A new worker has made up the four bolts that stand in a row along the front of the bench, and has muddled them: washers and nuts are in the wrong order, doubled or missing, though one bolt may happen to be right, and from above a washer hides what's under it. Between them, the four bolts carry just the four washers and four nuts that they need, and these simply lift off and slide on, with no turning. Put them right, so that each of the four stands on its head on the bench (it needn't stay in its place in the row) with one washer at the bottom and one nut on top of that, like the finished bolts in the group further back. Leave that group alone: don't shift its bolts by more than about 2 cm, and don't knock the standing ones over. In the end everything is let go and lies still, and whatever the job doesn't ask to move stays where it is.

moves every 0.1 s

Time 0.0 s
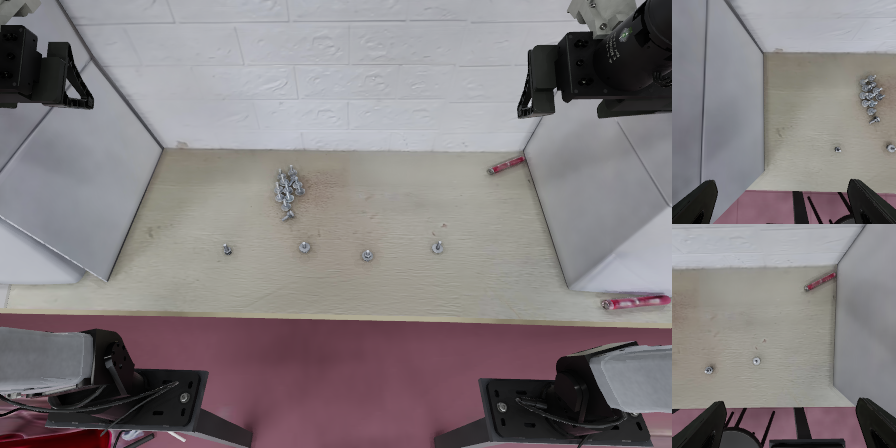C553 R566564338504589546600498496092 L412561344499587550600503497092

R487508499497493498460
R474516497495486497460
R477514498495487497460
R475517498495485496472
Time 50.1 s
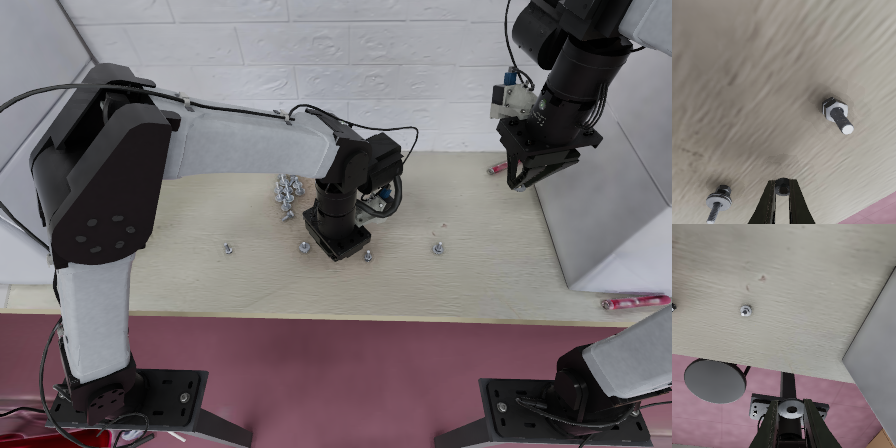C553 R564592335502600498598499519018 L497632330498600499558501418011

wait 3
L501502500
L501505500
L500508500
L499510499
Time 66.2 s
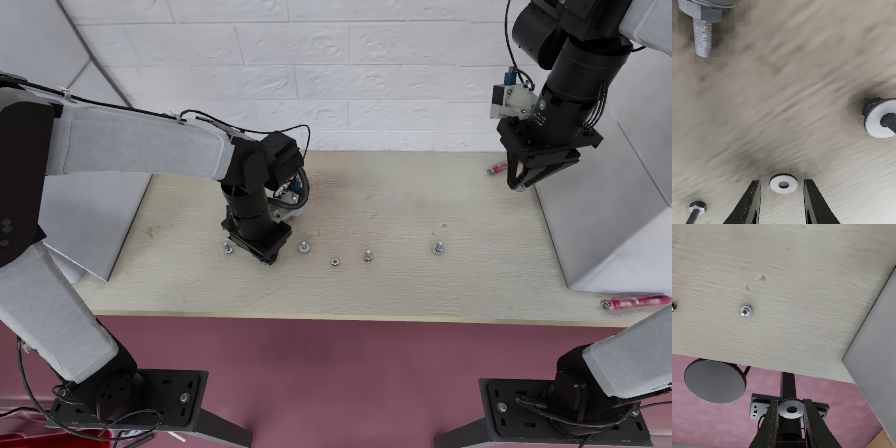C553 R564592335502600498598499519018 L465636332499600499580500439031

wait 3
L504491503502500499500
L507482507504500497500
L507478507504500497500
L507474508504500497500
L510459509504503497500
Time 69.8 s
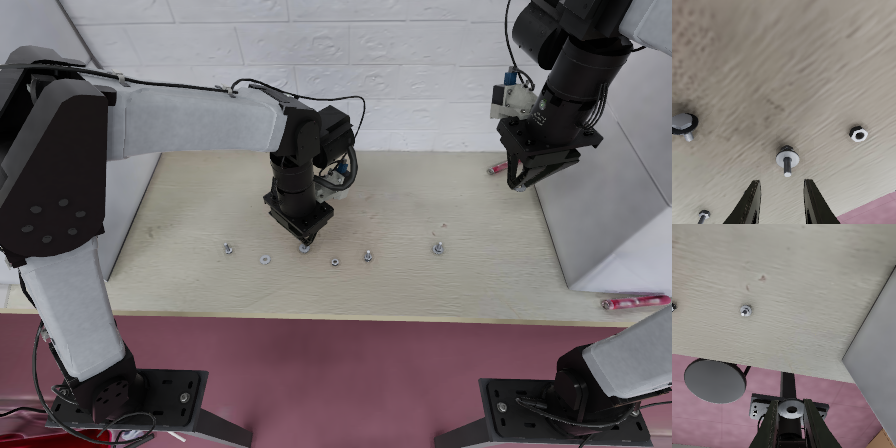C553 R564592335502600498598499519018 L483628337499600499570500429031

hold
L501505499
L501509499
L501511498
L500511498
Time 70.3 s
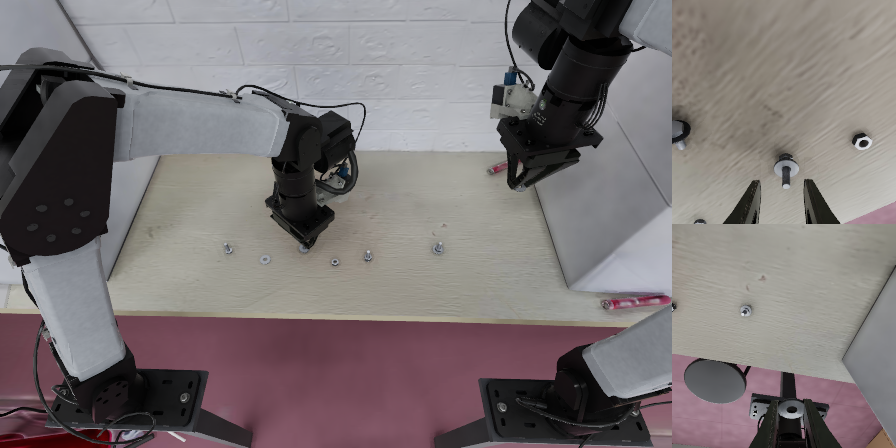C553 R564592335502600498598499519018 L483630337499600499570500428031

L501510498
L501507499
L500507499
L500508499
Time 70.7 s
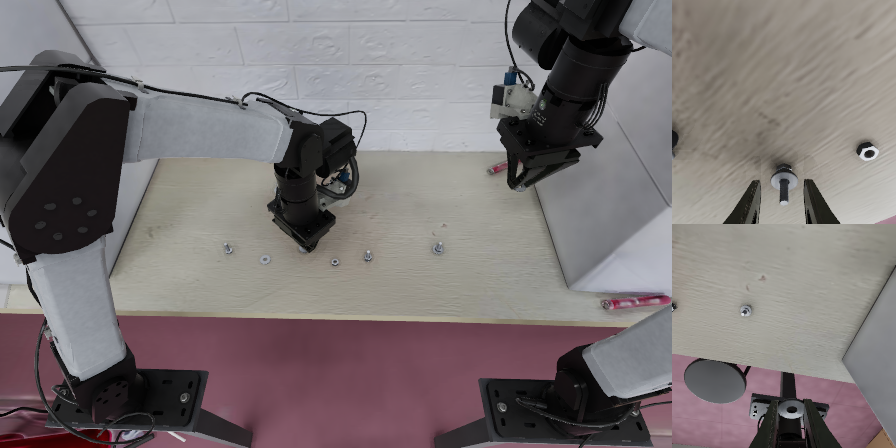C553 R564592335502600498598499519018 L483633337499600499570500428031

L500506499
L500503499
hold
hold
hold
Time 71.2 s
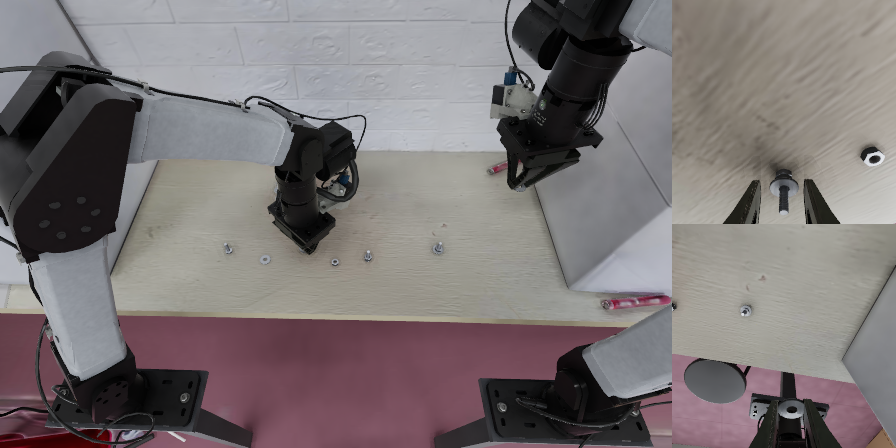C553 R564592335502600498598499519018 L483634337499600499570500428031

L500500500500499500482
L500500500500499500482
L500500500500500500491
hold
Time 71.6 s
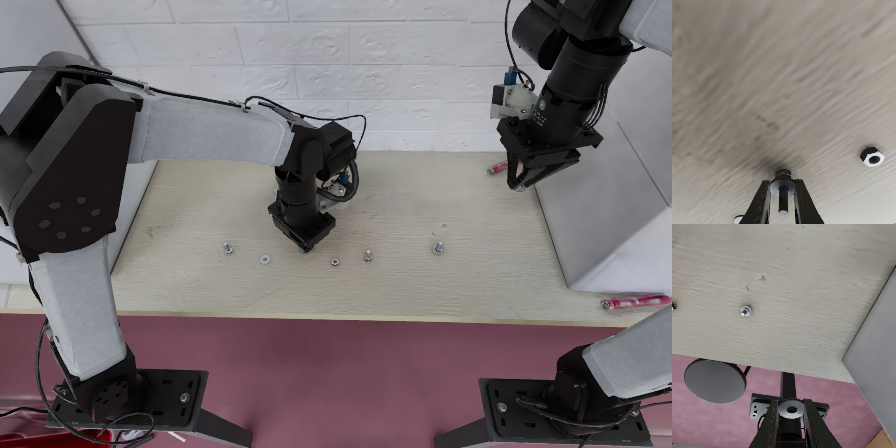C553 R564592335502600498598499519018 L483634337499600499570500428018

hold
hold
L500500500500500500506
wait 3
L501495500
L501491500501500499500
L501487501502500498500
L501484502503500497500
L502477502504500496500
L502471502505500495500
L495452505506494495500
L488437507506488496500
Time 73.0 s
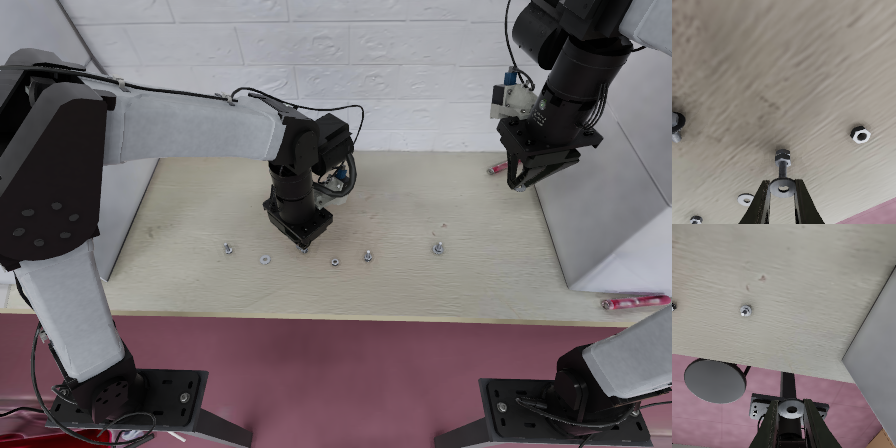C553 R564592335502600498598499519018 L482628335499600499571500429018

L479440511506485496500
L472451515508484495500
L462465512506484498500
L457477507504485500500
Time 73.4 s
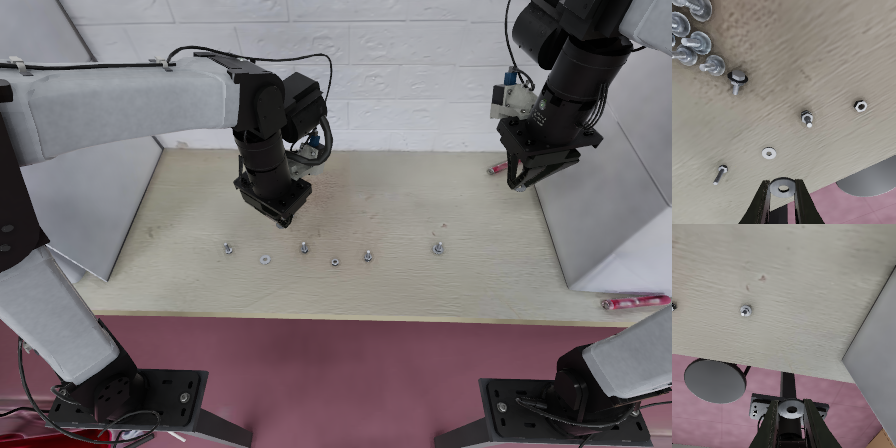C553 R564592335502600498598499519018 L474615338502600503580500441018

L452486502502486502500
L449490501502486502500
L463491501502491502500
L464495501502491502500
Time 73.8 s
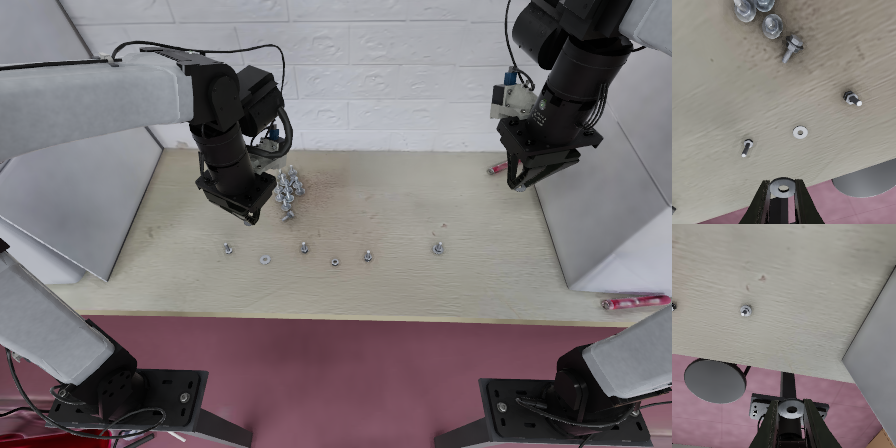C553 R564592335502600498598499519018 L461614338500600502588501452018

L461500500502491502500
L455503499502490503500
L465499502504493502500
L480502504504497501500
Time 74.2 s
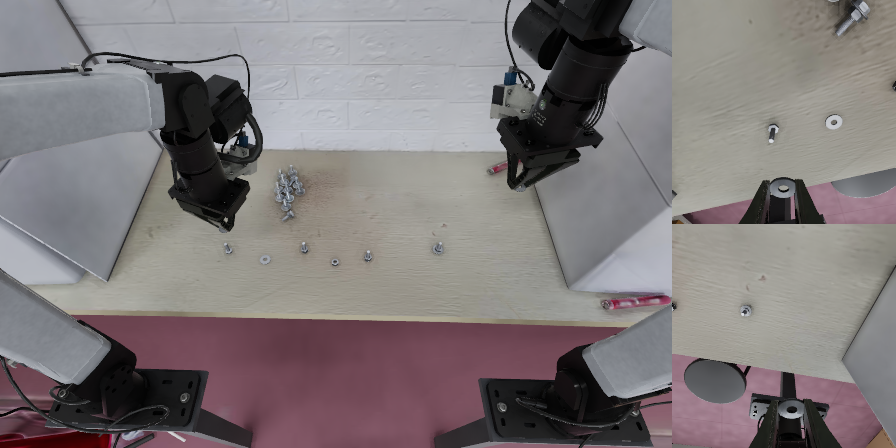C553 R564592335502600498598499519018 L451616336498600500592502461018

L490506505504499501500
L492510503
L492511502
L492509502
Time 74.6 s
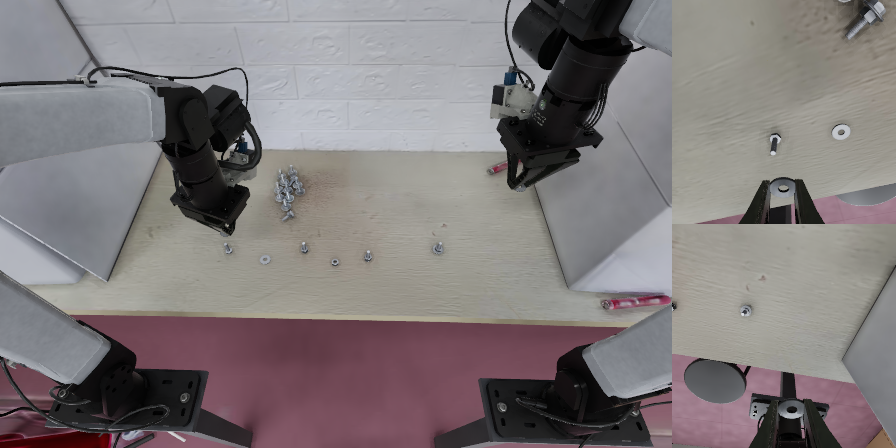C553 R564592335502600498598499519018 L450621337498600503592503462018

L492508502
L493508503
L492508502
L492508502
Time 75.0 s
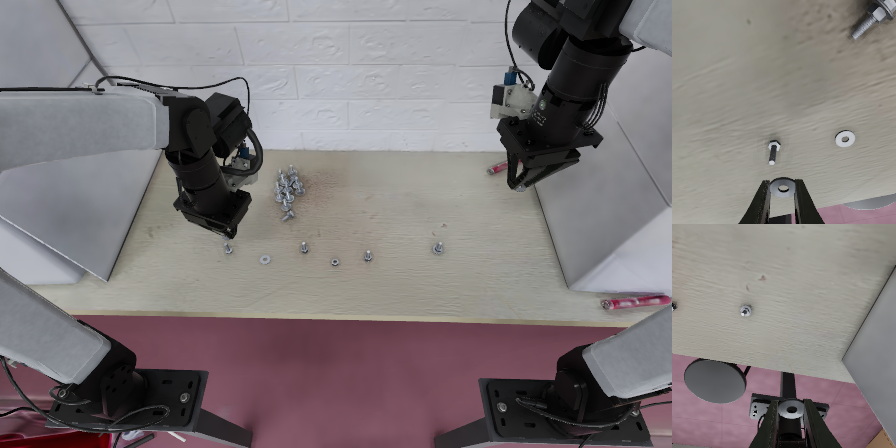C553 R564592335502600498598499519018 L450623337499600503592503462018

L492508502
L492507502
L492504502
L492501502
